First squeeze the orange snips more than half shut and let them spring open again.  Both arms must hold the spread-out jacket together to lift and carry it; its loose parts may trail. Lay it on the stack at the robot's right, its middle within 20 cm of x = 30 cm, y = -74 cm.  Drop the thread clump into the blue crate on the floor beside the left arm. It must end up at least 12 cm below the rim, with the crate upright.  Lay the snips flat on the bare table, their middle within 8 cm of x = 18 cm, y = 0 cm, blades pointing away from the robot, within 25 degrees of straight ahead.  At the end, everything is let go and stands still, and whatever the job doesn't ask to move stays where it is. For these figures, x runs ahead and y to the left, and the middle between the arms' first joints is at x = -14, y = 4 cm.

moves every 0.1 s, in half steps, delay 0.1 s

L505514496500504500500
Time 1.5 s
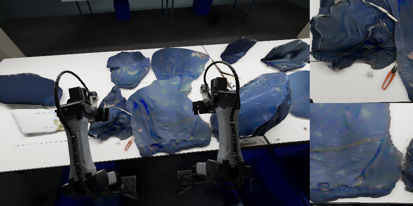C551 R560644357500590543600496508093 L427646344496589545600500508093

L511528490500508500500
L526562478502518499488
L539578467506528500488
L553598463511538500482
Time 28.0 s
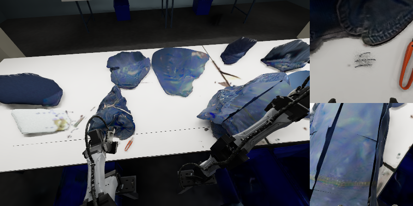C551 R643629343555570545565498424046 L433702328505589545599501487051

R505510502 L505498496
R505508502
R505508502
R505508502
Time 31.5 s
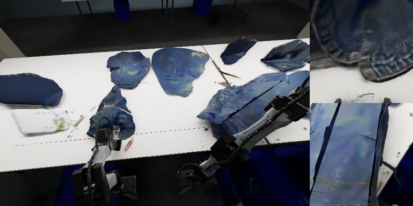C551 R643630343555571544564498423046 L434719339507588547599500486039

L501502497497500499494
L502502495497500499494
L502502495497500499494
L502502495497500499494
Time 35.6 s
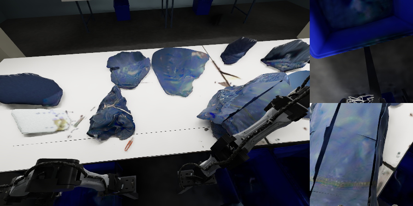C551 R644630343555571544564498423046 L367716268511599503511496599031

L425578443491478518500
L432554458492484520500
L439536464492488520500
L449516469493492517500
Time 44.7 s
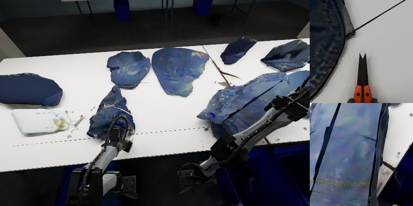C551 R643630343555571544564498423046 L454719337520588542590500456017

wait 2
L499468490
L495436479
L520418491500490500500
L546416510500480500500
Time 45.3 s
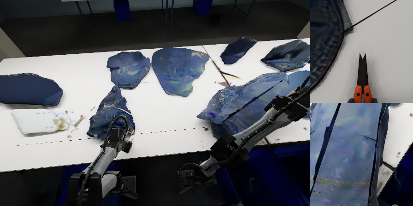C551 R643630343555571544564498423046 L454714335520588542590500457017

L567450521496470499500
L563480529494460500500
L556492540494452500500
L531488540500460500500
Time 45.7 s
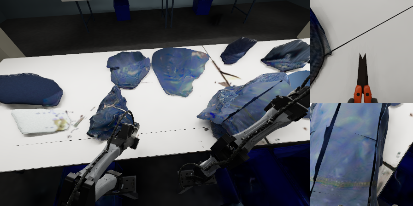C551 R643630343555571544564498423046 L466708337517590541592500462017

L537476553509460497500
L548472558512460498500
L567476564510460499500
L550476552509468497500
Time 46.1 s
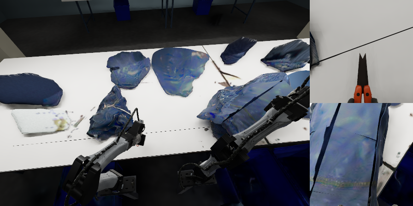C551 R643630343555571544564498423046 L475708342509591541597501476017

L544476553511464496500
L549478551510464499500
L565480558508462499500
L549484542506470500500
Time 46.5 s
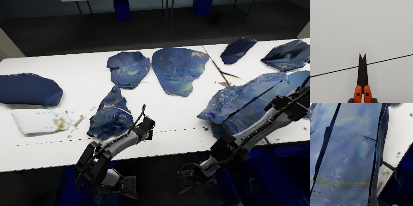C551 R643630343555571544564498423046 L485707350504590544599500489017

L539490539505468502500
L538498537503466503500
L549502544501466504500
L531500529503476503500
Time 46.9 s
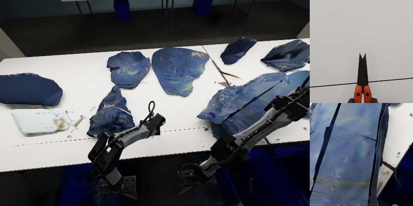C551 R643630343555571544564498423046 L495707356499589545600500502017

L509510520503482503500
L496520514504488505500
L500530517502492506500
L504530518504494505500
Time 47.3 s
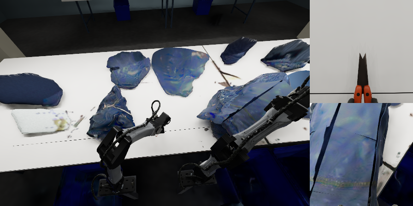C551 R643630343555571544564498423046 L499710359496589545600500509017

L504520518505496502500
L503512516505496502500
L500512513505496502500
L498516511504496505500
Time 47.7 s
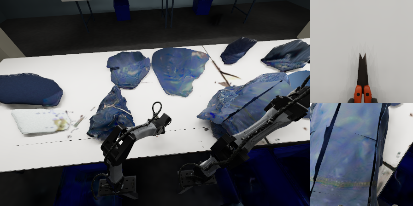C551 R643630343555571544564498423046 L500714361496589545599500510017

L497518510504496505500
L496520508504498505500
L494514506504498505500
L492510503502498506500
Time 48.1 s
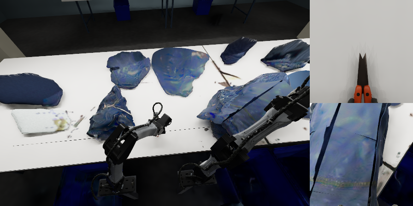C551 R643630343555571544564498423046 L501717362496589545599499511017

L492506501502498506500
L490506501502498506500
L490506501502498506500
L489506500500498506500
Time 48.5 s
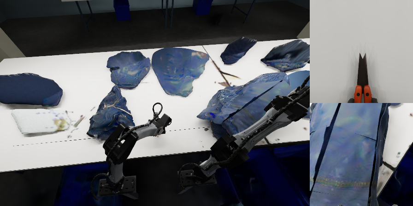C551 R643630343555571544564498423046 L501717362496589546599499511017

L491506499500498506500
L493506498
L496502499
hold
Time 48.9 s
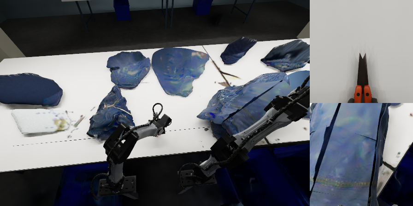C551 R643630343555571544564498423046 L500718362494588546599501511017

hold
L499498498500500500510
L501496497500500500510
L502492499500500500519
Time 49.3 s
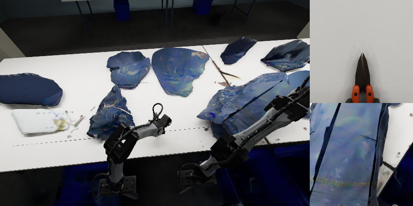C551 R643630343555571544564498423046 L499718362493588546599502511024

L502490499499500498513
L501476497499500498507
L504464494
L506428481
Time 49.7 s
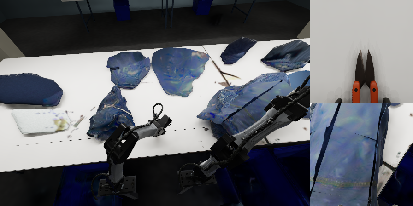C551 R643630343555571544564498423046 L499718361492589545599504511039

L511392471504500494500
L513362457508500493500
L509354448508498493500
L498378446503496497500
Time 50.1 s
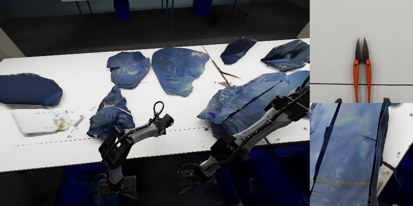C551 R643630343555571544564498423046 L501706356493589546599503510039

L490404448
L484434461
L486448471
L488460485
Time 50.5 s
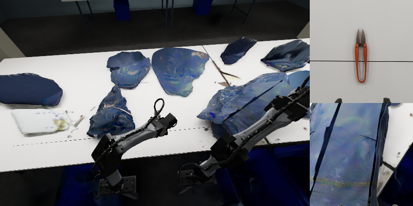C551 R643630343555571544564498423046 L501694349492589545599503511039

L494466494
L497468499504498494500
L501468502506500492500
L503468503506500492500
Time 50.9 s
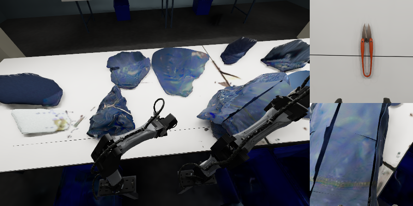C551 R643630343555571544564498423046 L500693347490589544599505512039

L503468503506500492500
L503472503506500494500
L503482503
L501494502
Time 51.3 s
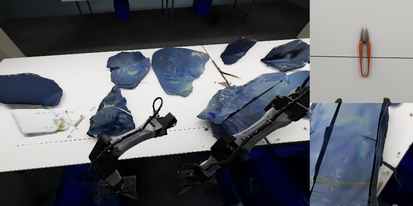C551 R643630343555571544564498423046 L500689347493588546599502512039

hold
hold
hold
hold
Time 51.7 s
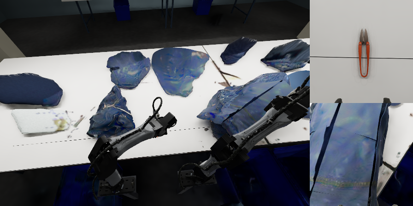C551 R643630343555571544564498423046 L500689347493588546599501512039

hold
hold
hold
hold
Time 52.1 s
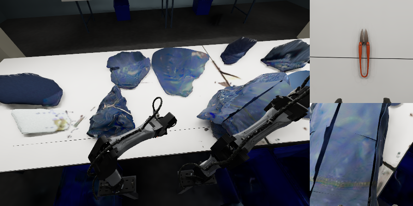C551 R643630343555571544564498423046 L500689347493588547599502512039

hold
hold
hold
hold
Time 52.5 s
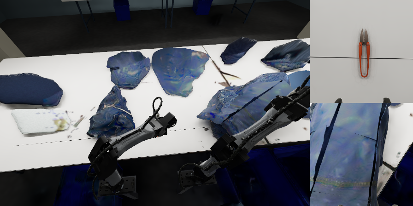C551 R643630343555571544564498423046 L500689347493588547599502512039

done
